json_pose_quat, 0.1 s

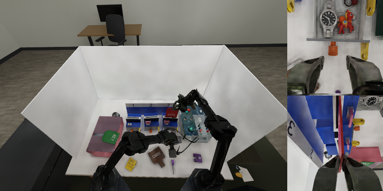R 469 -156 244, 1 57 -82, -100 5 2, 3. L 276 -131 68, 26 -9 -96, -2 -100 9, 44. Camera -123 36 1010, 69 4 -72, 3 -100 -3
{"right": {"position": [0.469, -0.156, 0.244], "rotation": [0.208, -0.656, 0.693, 0.213], "gripper": 0.003}, "left": {"position": [0.276, -0.131, 0.068], "rotation": [0.047, 0.990, -0.002, 0.130], "gripper": 0.044}}

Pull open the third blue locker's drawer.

{"right": {"position": [0.470, -0.151, 0.262], "rotation": [0.221, -0.662, 0.686, 0.206], "gripper": 0.000}, "left": {"position": [0.275, -0.132, 0.069], "rotation": [0.048, 0.990, -0.009, 0.131]}}
